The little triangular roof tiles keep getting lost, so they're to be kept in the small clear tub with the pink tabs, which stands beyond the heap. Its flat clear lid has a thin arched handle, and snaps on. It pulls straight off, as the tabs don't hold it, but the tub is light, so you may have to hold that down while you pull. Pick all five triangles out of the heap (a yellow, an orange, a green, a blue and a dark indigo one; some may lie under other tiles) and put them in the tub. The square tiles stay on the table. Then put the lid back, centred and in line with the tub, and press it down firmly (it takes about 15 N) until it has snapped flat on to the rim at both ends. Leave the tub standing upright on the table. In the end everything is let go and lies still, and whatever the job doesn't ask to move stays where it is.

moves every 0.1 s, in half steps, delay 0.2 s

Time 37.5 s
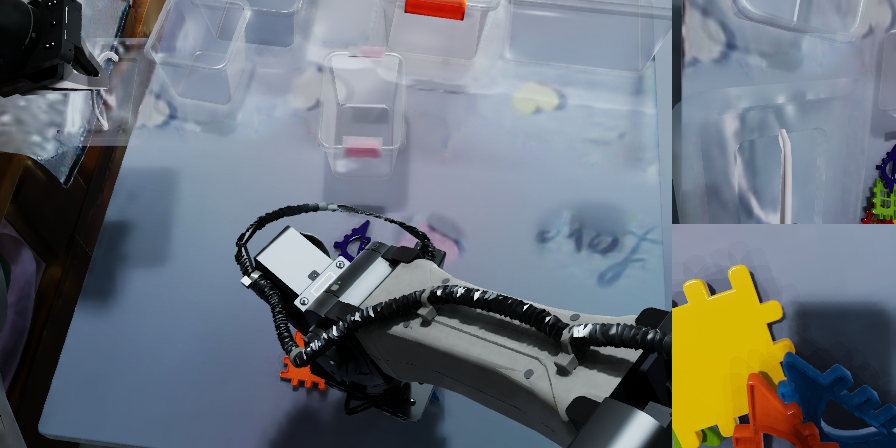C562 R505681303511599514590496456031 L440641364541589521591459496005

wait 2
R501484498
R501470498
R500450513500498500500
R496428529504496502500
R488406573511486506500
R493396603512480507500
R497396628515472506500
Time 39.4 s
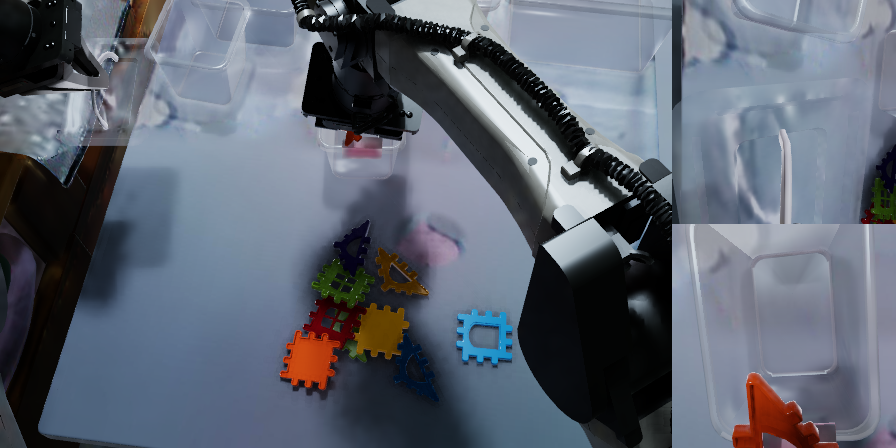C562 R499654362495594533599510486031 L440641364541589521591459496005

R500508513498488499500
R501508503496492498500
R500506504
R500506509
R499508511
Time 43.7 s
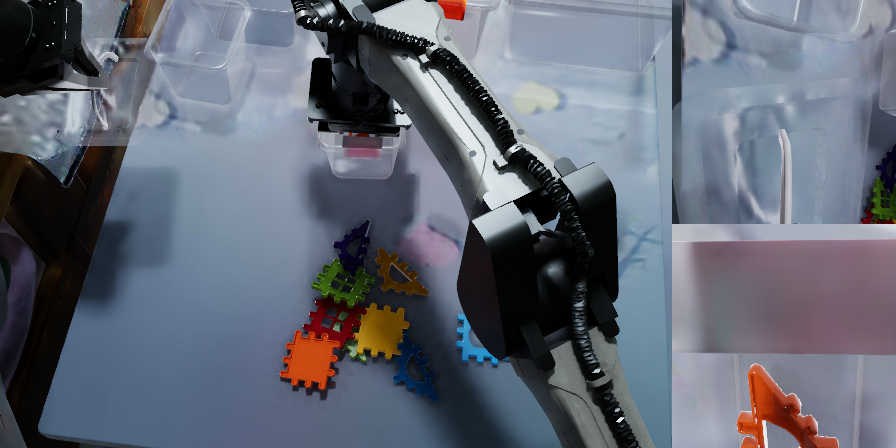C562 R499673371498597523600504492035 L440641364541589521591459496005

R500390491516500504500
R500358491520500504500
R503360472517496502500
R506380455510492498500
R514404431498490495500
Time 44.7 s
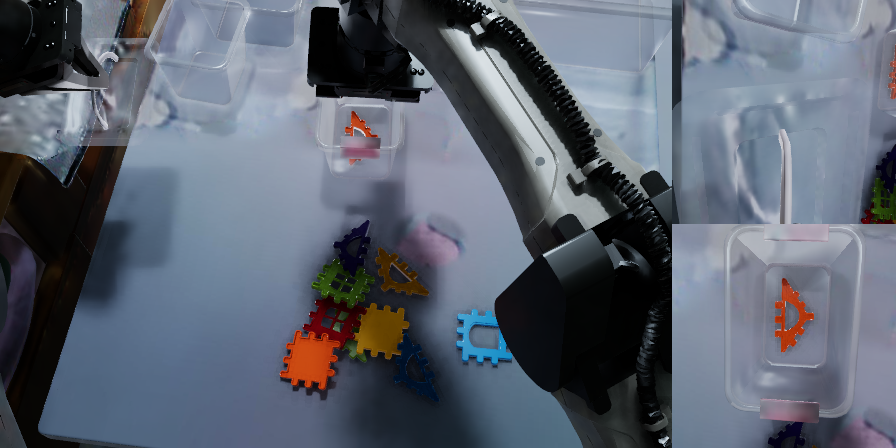C562 R502644358495596528600507497040 L440641364541589521591459497005

R516532368487466495500
R504544382491464500500
R498554390494462503500
R496558393494462503500
R496554401493464505500
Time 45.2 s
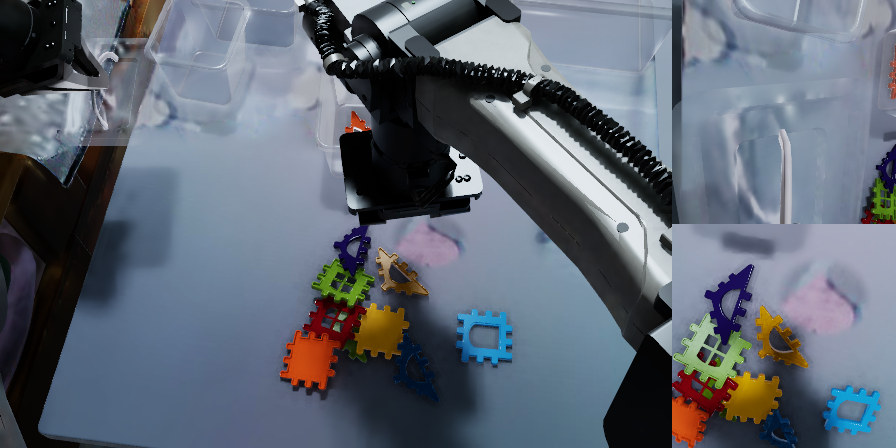C562 R510649328503599510599496513040 L440641364541589521591459497005

R494548409493468505500
R491536432494472506500
R490528447496478507500
R486514475501484507500
R486504492502490508500
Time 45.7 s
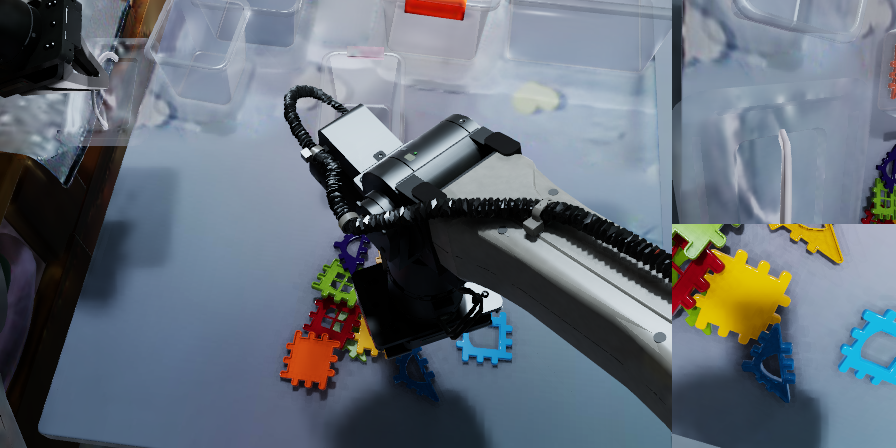C562 R514661306504600501595495531040 L440641364541589521591459497005

R483498502504492509500
R485496503502494508500
R488496501502494505500
R488496501502494505500
R490496502502496505500
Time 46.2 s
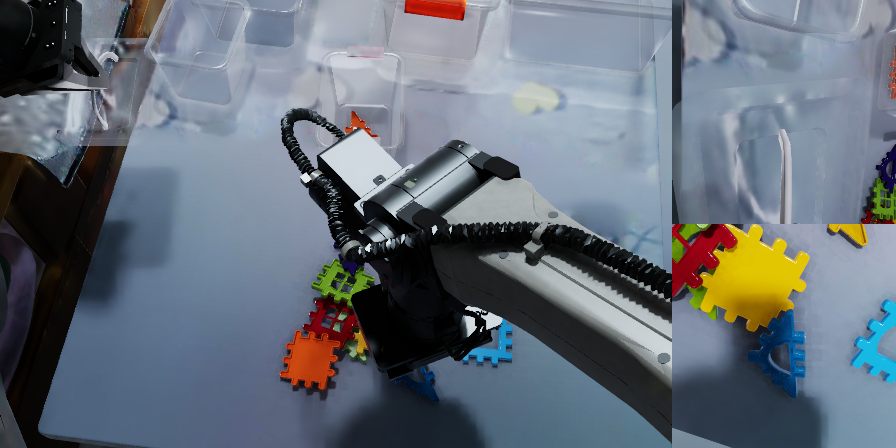C562 R513662304503600501594496535040 L440641364541589521591459497005

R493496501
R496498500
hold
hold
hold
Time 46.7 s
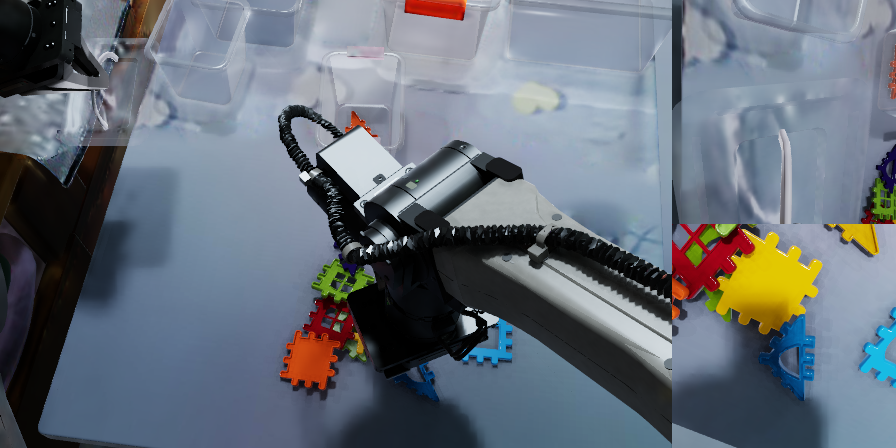C562 R512662304501600502593499537040 L440641364541589521591459497005

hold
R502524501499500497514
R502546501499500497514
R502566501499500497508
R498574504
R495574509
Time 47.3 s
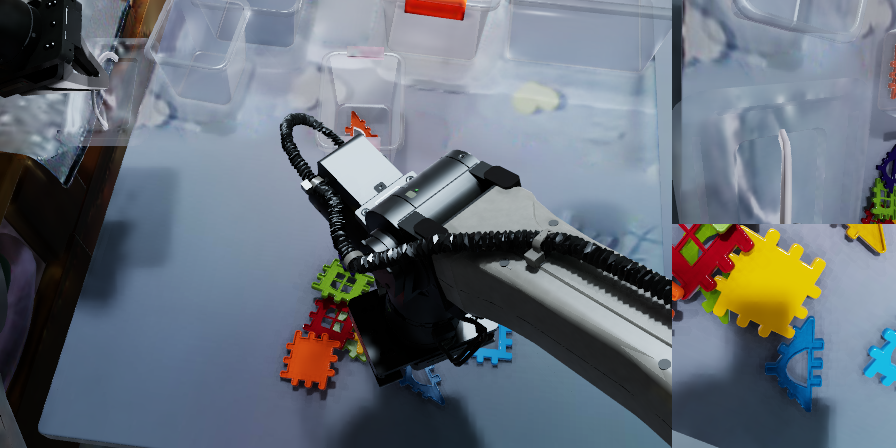C562 R512665303501600502593499537053 L440641364541589521591459497005

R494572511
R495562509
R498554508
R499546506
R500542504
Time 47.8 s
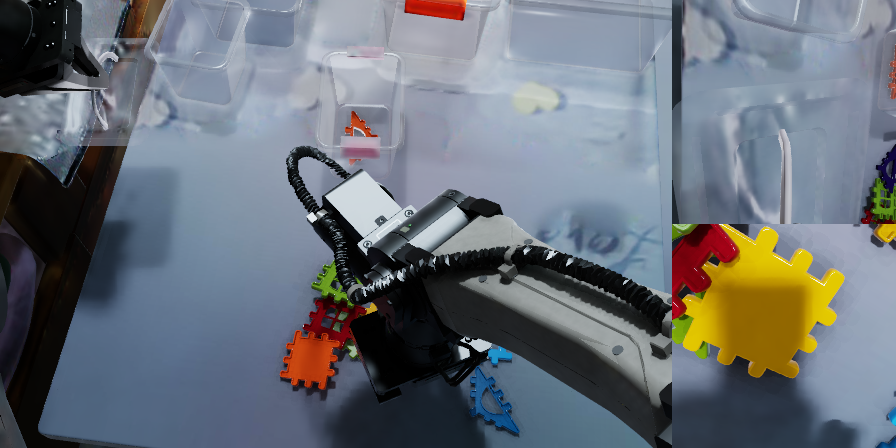C562 R512675303500600502593499537054 L440641364541589521591459497005

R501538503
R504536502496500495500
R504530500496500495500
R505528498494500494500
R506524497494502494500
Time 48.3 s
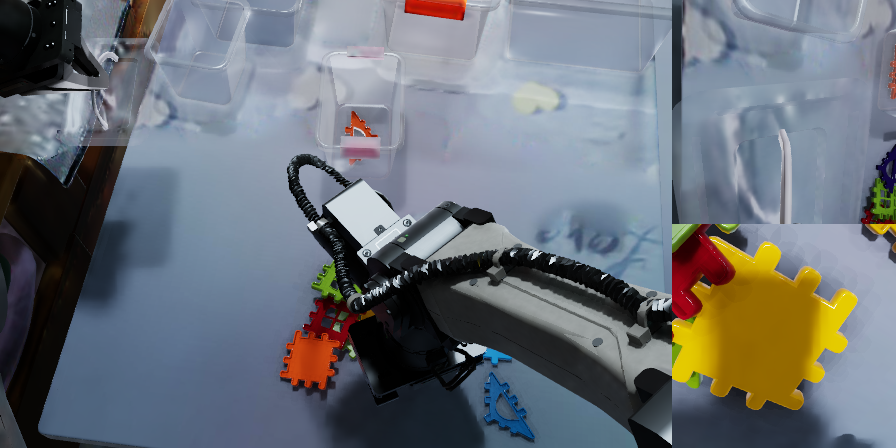C562 R511678304499600503593499537054 L440641364541589521591459497005

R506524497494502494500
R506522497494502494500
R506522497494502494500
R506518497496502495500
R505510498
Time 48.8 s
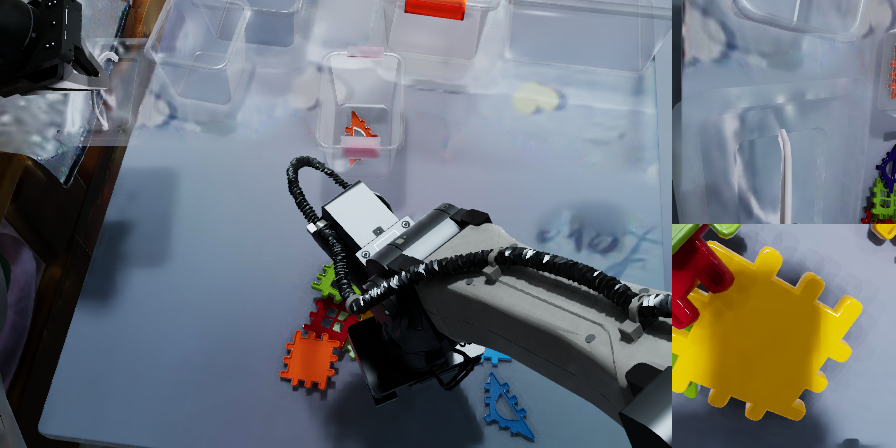C562 R511679304499600503593499537054 L440641364541589521591459497005

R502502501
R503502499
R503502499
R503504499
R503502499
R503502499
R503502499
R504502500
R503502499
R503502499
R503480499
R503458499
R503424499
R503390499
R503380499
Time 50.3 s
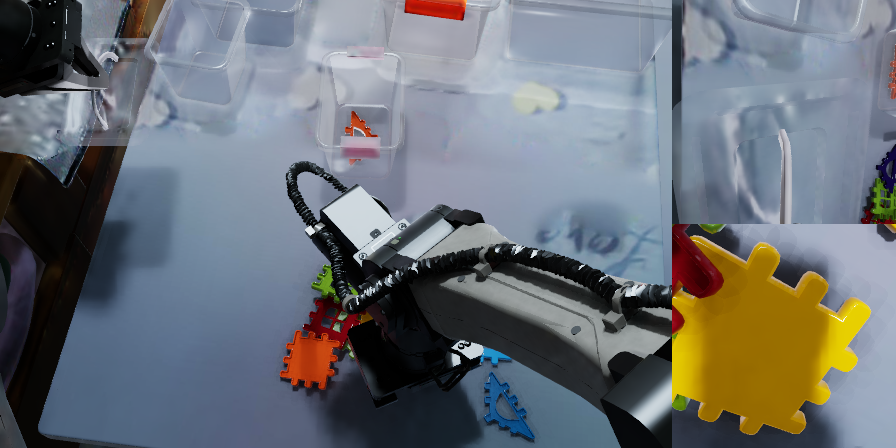C562 R512681304501600501593499537054 L440641364541589521591459497005

R508384493
R516422483
R518452480494502494500
R518468480496502495500
R513470489
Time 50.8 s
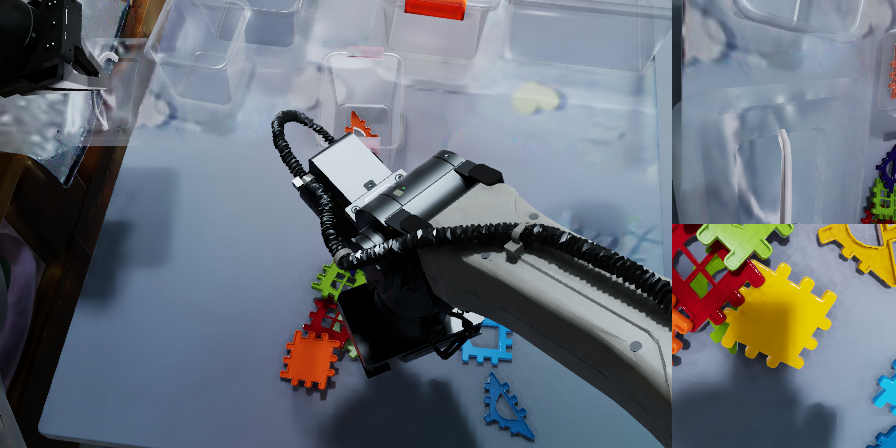C562 R510666306499600504593500537054 L440641364541589521591459497005

R508470493
R507470495
R505472496
R503478499
R503490499
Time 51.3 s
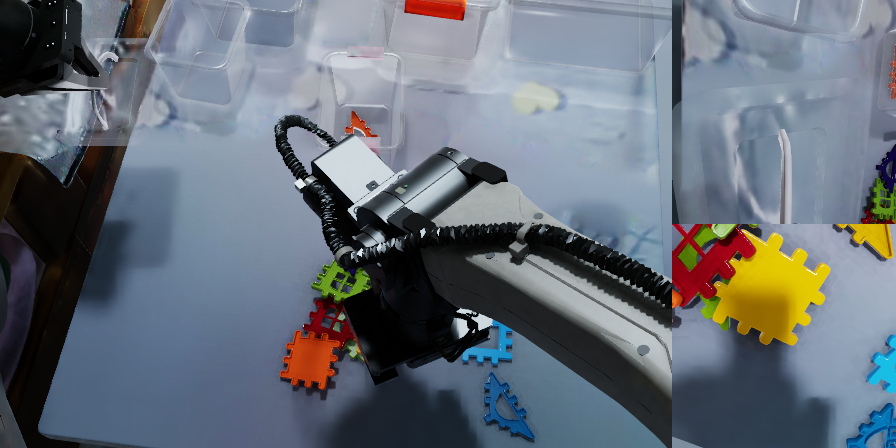C562 R511664304501600501593498537054 L440641364541589521591459497005

hold
hold
hold
hold
R529506488500496500500
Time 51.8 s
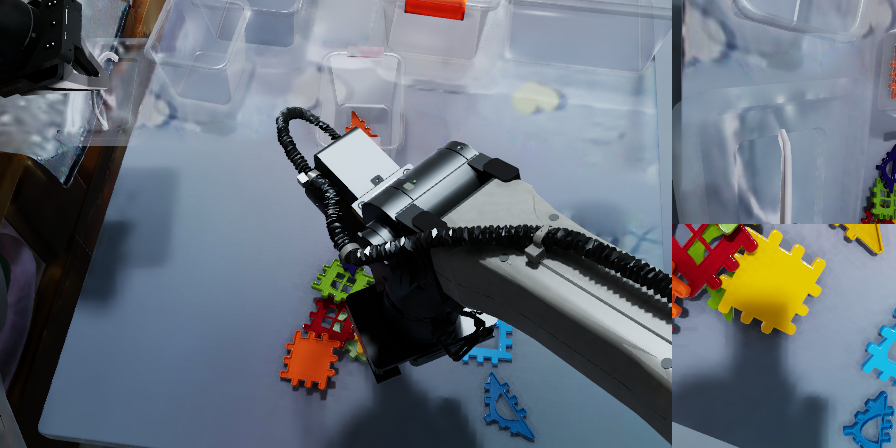C562 R512662304501600501593499537054 L440641364541589521591459497005

R560508473500492500500
R591512458498486499500
R603514460502482501500
R585514468502480501500
R567518477502480501500
R534516491502482501500
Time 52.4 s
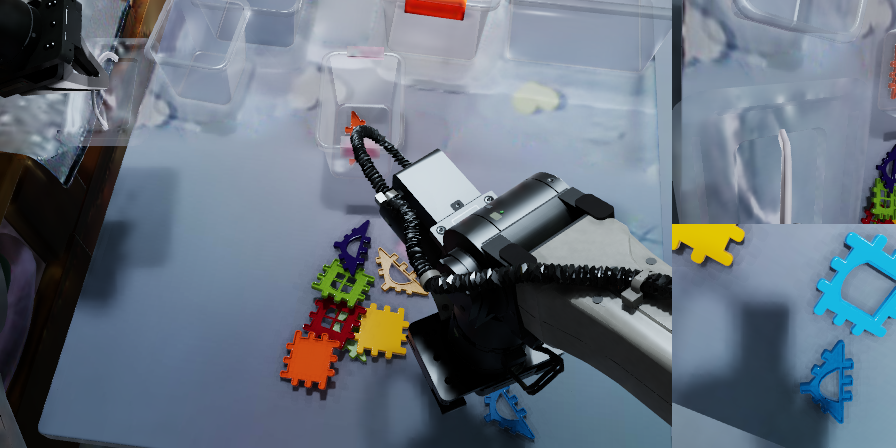C562 R526662296502600500593498538054 L440641364541589521591459497005

R514516499502486501500
R503514504502488501500
R501512503504492502500
R501512503504492502500
R500512504504494502500
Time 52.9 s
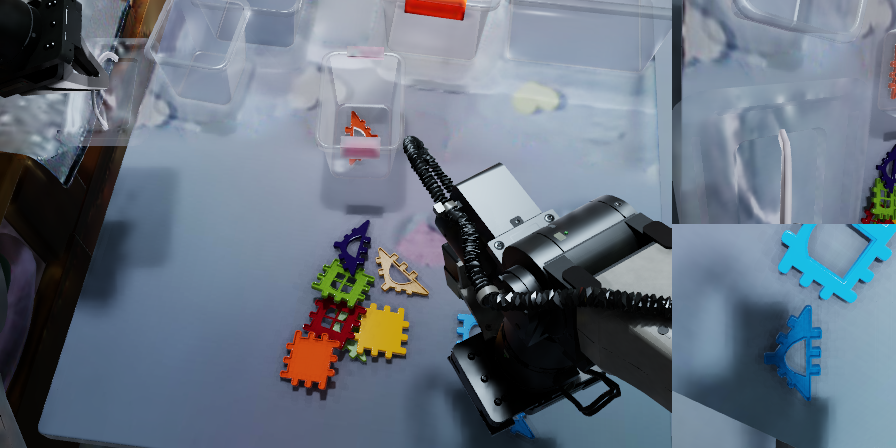C562 R532662294502600500590499543054 L440641364541589521591459497005

R499508506
R498506508
R499504506
hold
hold
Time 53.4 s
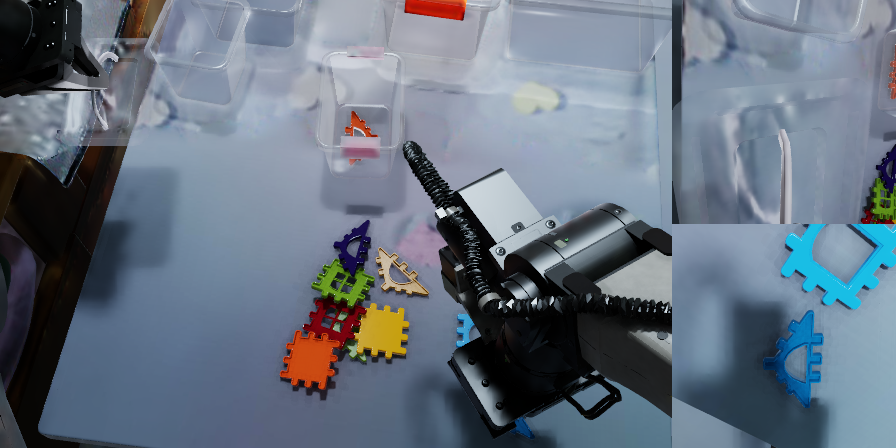C562 R532664294501600501589499545054 L440641364541589521591459497005

hold
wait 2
R503520499
R504540500
R505556503
R501560507
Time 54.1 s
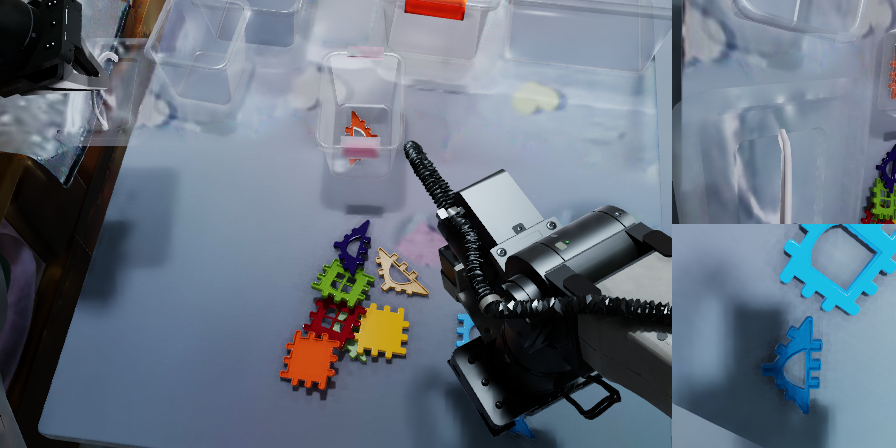C562 R532665294501600502589499545054 L440641364541589521591459497005

R496556512
R494550511
R494542511
R495538509
R496534507
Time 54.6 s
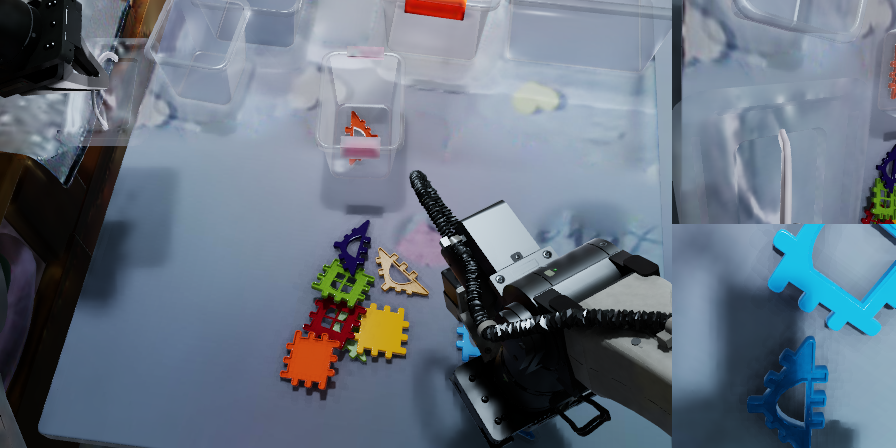C562 R533675294501600501589499545054 L440641364541589521591459497005

R497532505
R498528504
R499524502
R500518500
R500514500
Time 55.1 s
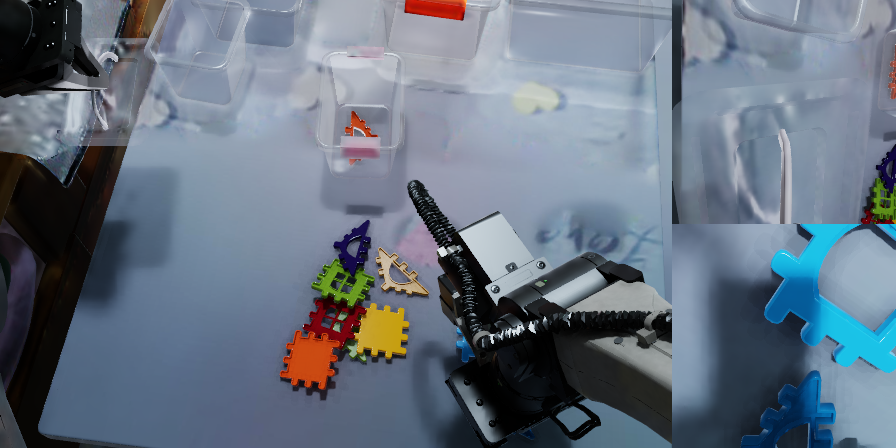C562 R533679295500600503589499545054 L440641364541589521591459497005

R501512498495500497500
R502512496495500497500
R502512496495500497500
R501508498
hold
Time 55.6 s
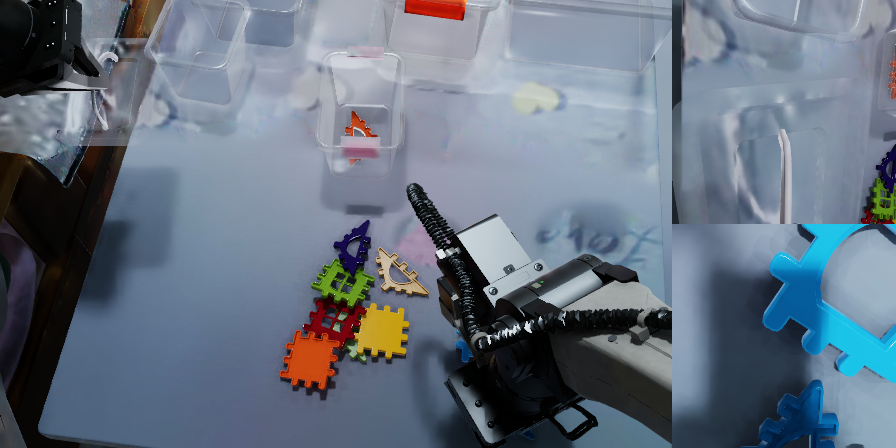C562 R533681295500600502589499545054 L440641364541589521591459497005

hold
hold
R500502500498500499495
R499502502498500499495
R500502500498500499492
R500500500498500499492
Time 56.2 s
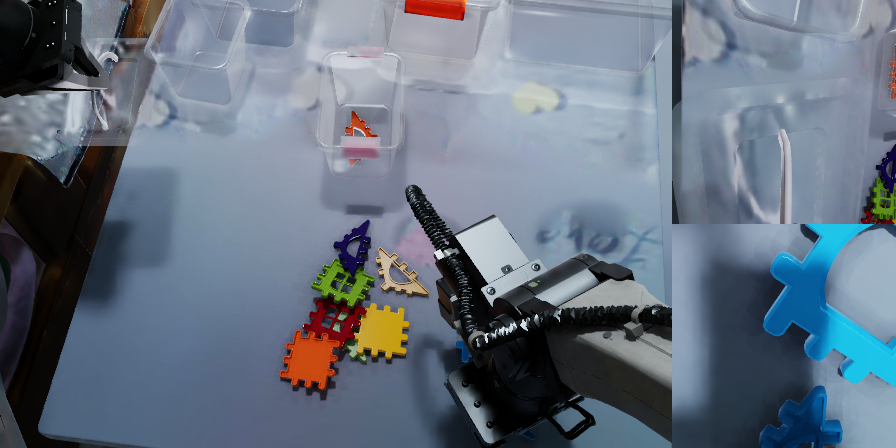C562 R533681295500600501589499545051 L440641364541589521591459497005

R500500500498500499492
R501502498498500499492
R501500498500500500492
R502500496500500500492
R502502496500500500492
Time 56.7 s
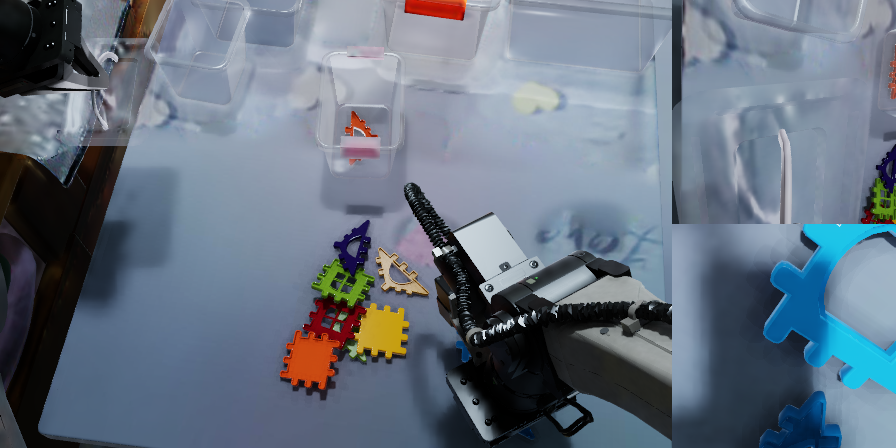C562 R533681295500600501589499545039 L440641364541589521591459497005

R502502496500500500492
R502500496498500499492
R502500496500500500495
R502502496500500500495
R502502496500500500506
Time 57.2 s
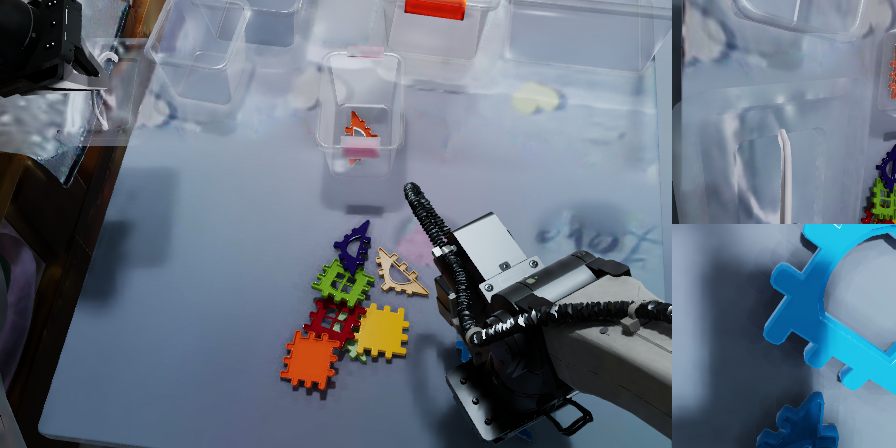C562 R533681295500600501589499545031 L440641364541589521591459497005

R502502496
hold
R502502496
hold
R502502496
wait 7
R502490496
R502478496
R499458506
R495440513502502501500
R479418548507512504500
R463404582514520508500
R453398604516528508500
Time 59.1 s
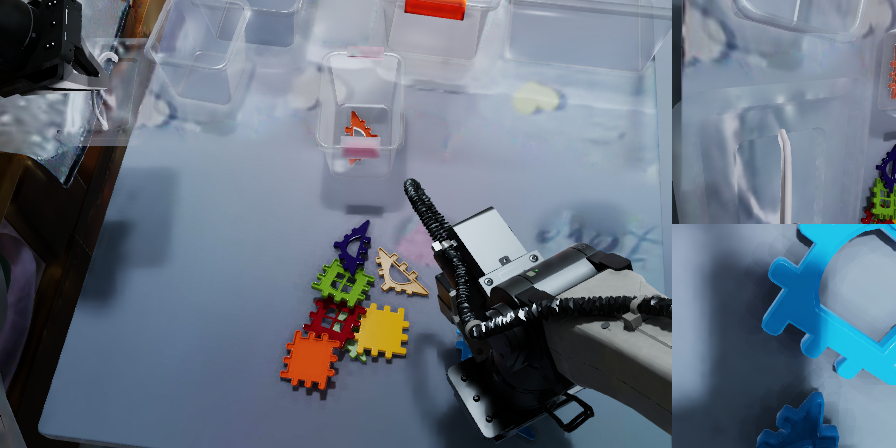C562 R533680295501600500589499545031 L440641364541589521591459497005

R454408607511532508500
R456420603508534506500
R456424603508536506500
R453432609510538507500
R450440614511538508500
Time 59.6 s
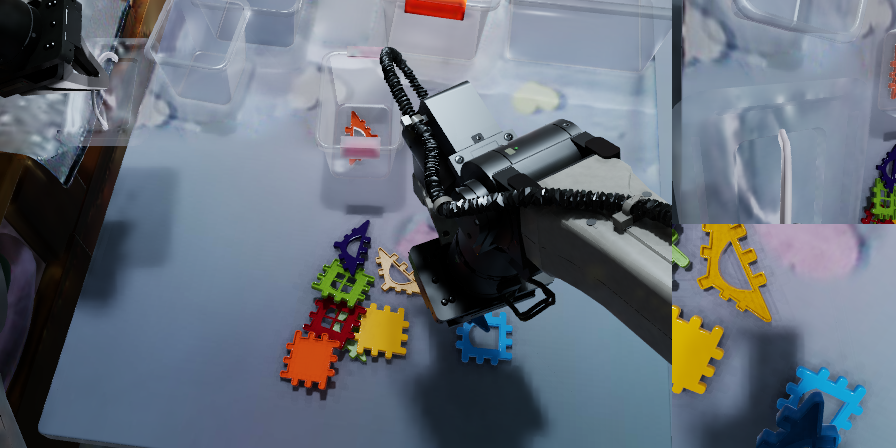C562 R522663319494599513595501533031 L440641364541589521591459497005

R452458619510538507500
R453470622511538506500
R454482625511536506500
R454486625512536507500
R458486616512534504500
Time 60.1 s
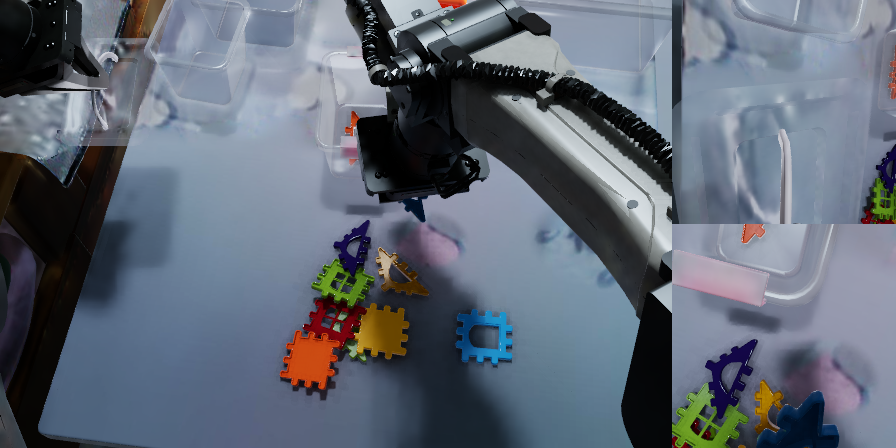C562 R509656344491597523599506515031 L440641364541589521591459497005

R463486607512532504500
R475488580508528502500
R484490555504524500500
R499492522499518497500
R505492503497512496500
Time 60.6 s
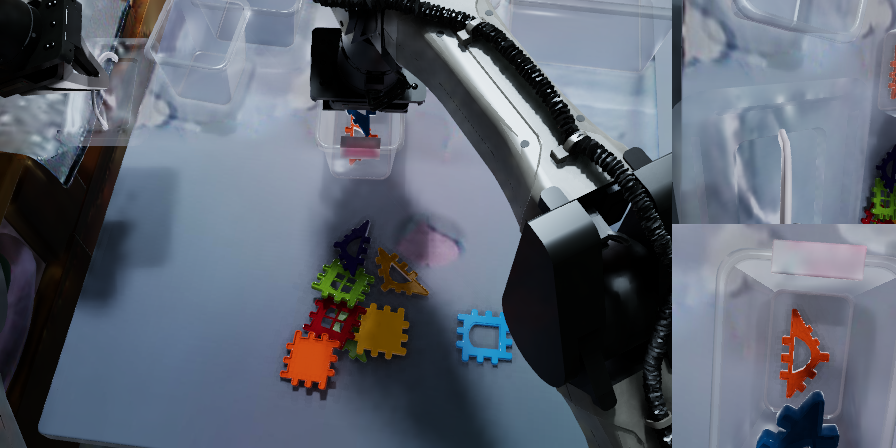C562 R499656368490594533599511500031 L440641364541589521591459497005

R511494488496508495500
R508490493499508497500
R505488498501506498500
R504488500501506498500
R504486502
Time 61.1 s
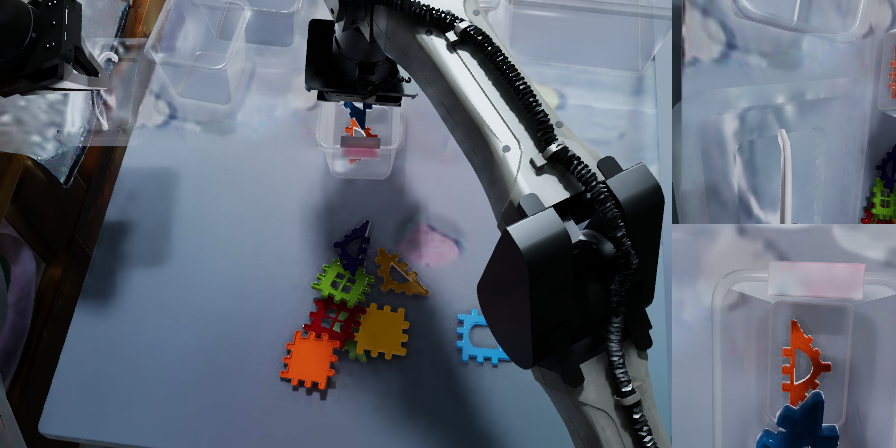C562 R498657370491595531599510496031 L440641364541589521591459497005

R502492501
R501504498
R501508498
R499508497
R498508499
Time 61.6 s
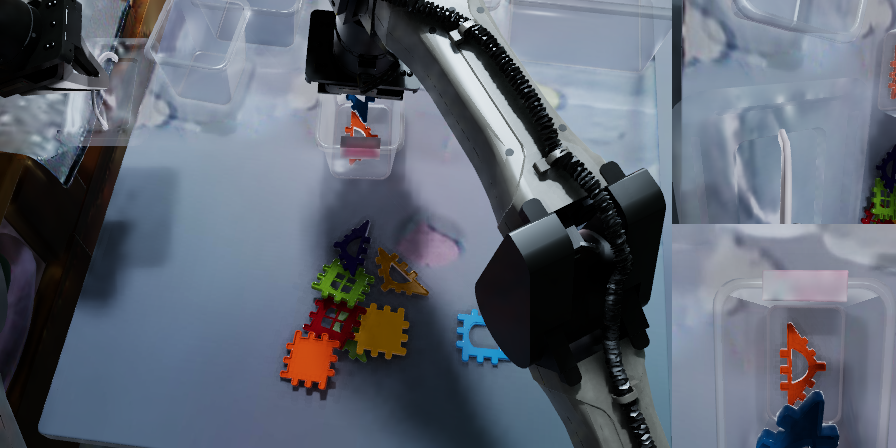C562 R499654370493594532599510493031 L440641364541589521591459497005

R498508499
R498506499
hold
hold
hold
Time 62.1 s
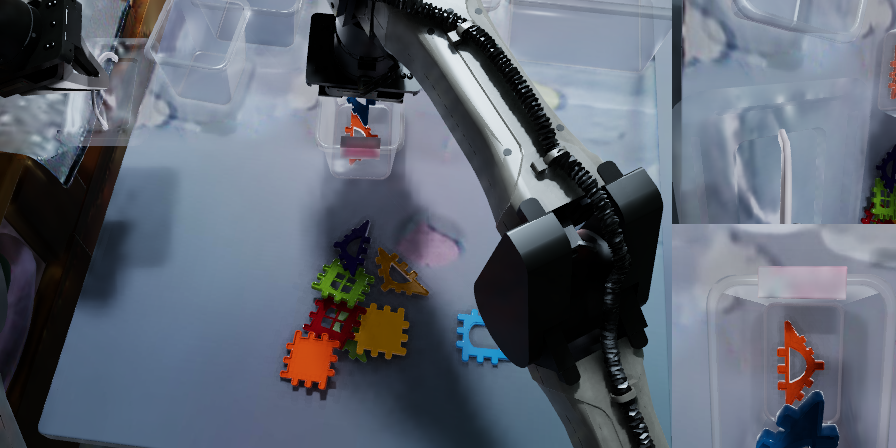C562 R499655370493595532599510493031 L440641364541589521591459497005

R501522503500500496500
R499546506501500494500
R498558512503502490500
R493544526512502495500
R485522537518500500500
R483526532515500501500
R482518529512500502500
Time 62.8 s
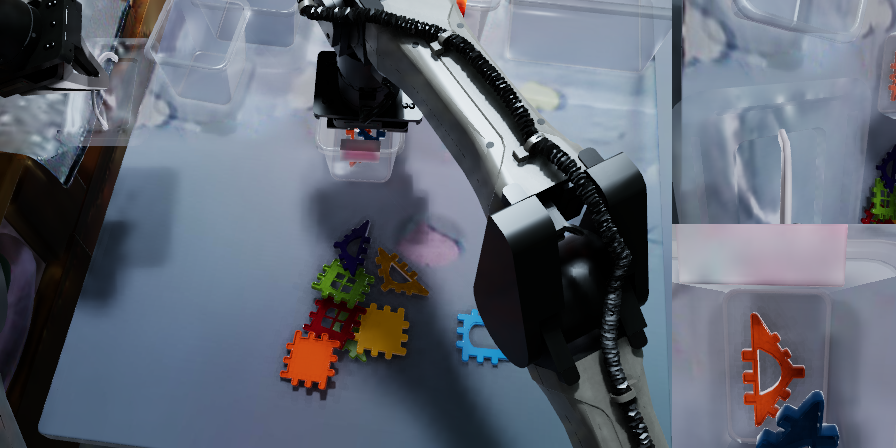C562 R502667368500597525600502492031 L440641364541589521591459497005

R483520527511500501500
R484516521508500502500
R485506519510500503500
R485492519512500504500
R485488519512500504500
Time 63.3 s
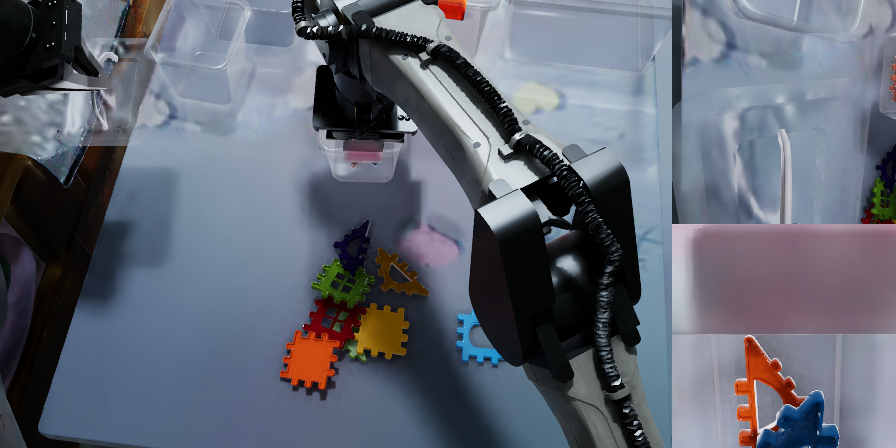C562 R502674369502597526600500492031 L440641364541589521591459497005

R486486518509498505500
R487486516509498505500
R488486514509498505500
R489486512507500504500
R492488507
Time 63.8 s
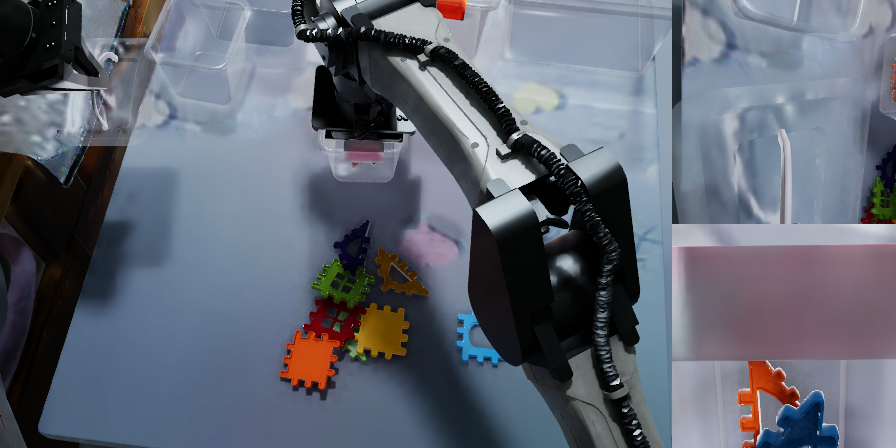C562 R501674370502596527600500492031 L440641364541589521591459497005

R496490503
R498492504
R501494503
R501494503
hold
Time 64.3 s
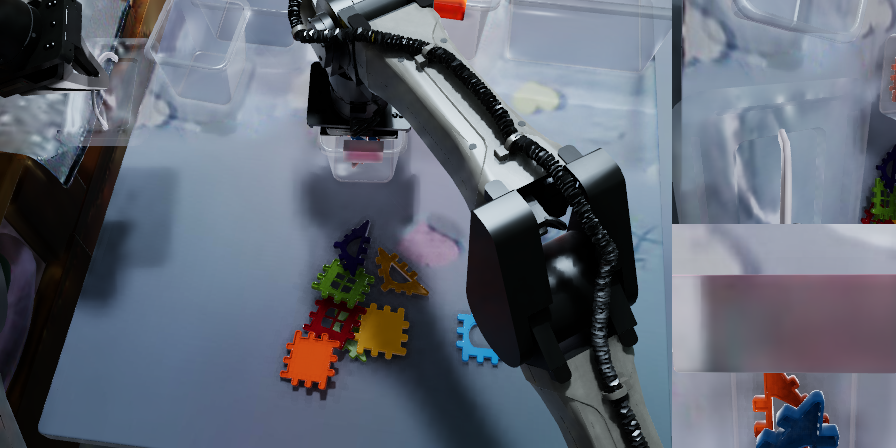C562 R500674371501596529600502492031 L440641364541589521591459497005

hold
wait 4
R501500498500500500514
R503498499500500500510
R502466496504500500506
R501432494510500503500
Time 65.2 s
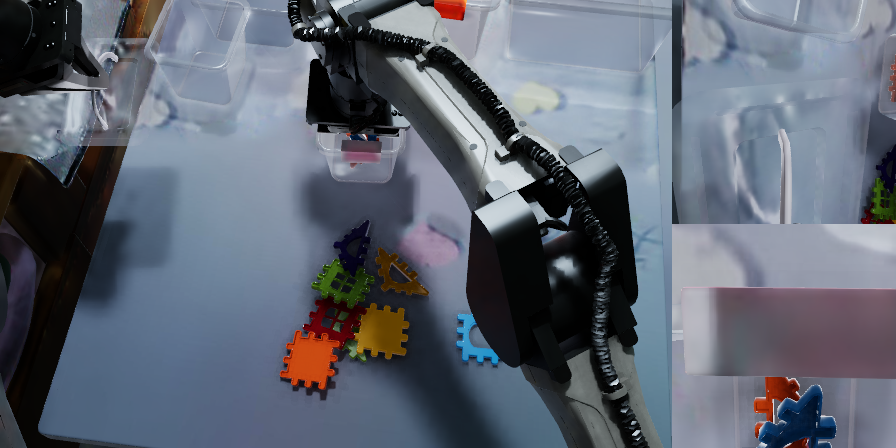C562 R500673372501595530600502492037 L440641364541589521591459497005

R501396489514498503500
R501362485518498505500
R504362468514494503500
R508378452507490499500
R513402437497486496500
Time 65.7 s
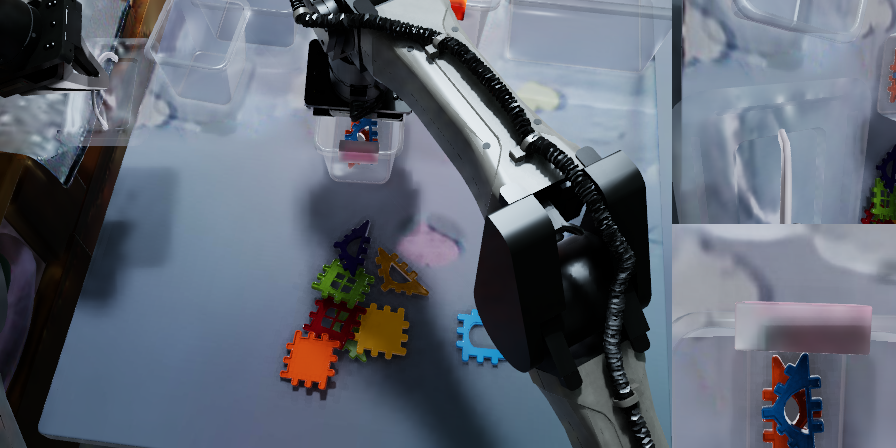C562 R500665373499594535600504492040 L440641364541589521591459497005

R520428424490482493500
R525448416485476490500
R524456409482470488500
R523470397477458488500
R520486386474448489500
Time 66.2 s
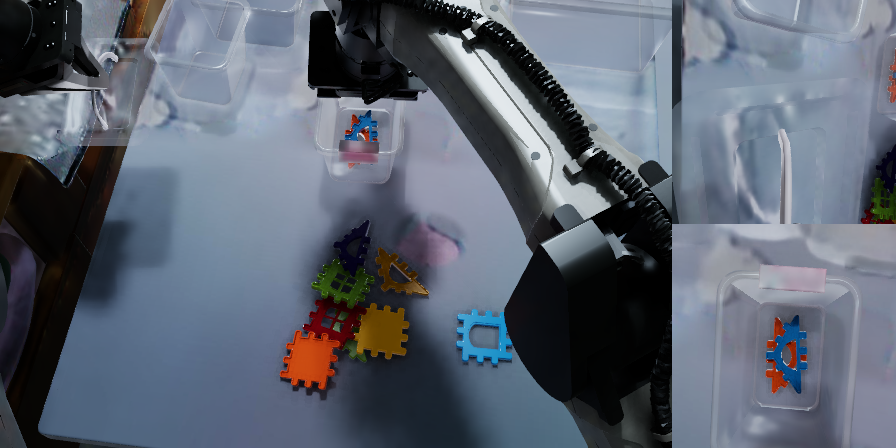C562 R502647365498593538600504498040 L440641364541589521591459497005

R525528368465430486500
R524560361460416485500
R521578368458412485500
R514578380461412488500
R503558409472424497500
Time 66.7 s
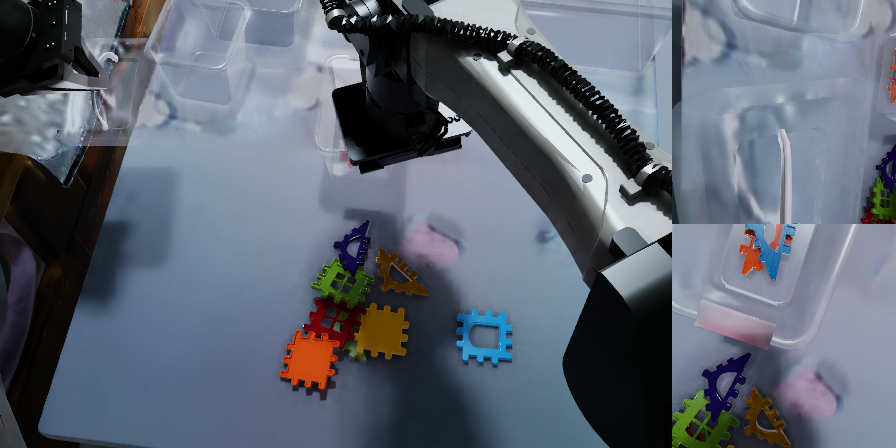C562 R510652344501598518596494529040 L440641364541589521591459497005

R498538427479436500500
R492508455490456506500
R489490474497472510500
R489482483499482511500
R492482480497488510500
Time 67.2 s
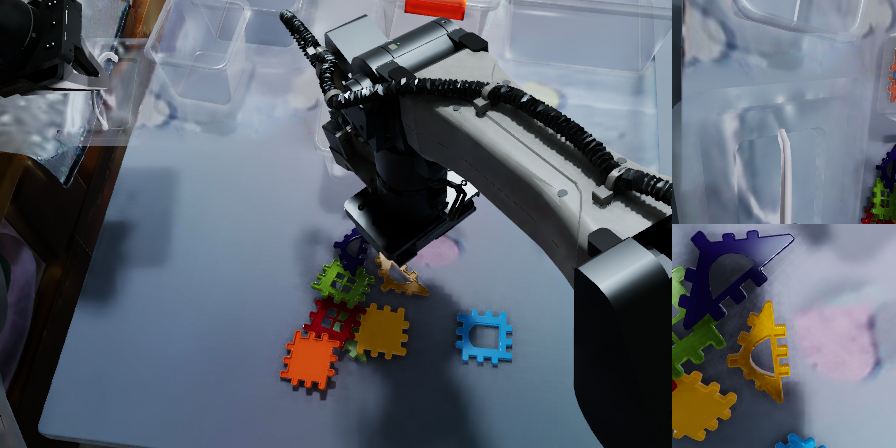C562 R513665331506600501579495562040 L440641364541589521591459497005

R492484480495492509500
R492486480495492509500
R496488482496494507500
R499492486497496505500
R498498490
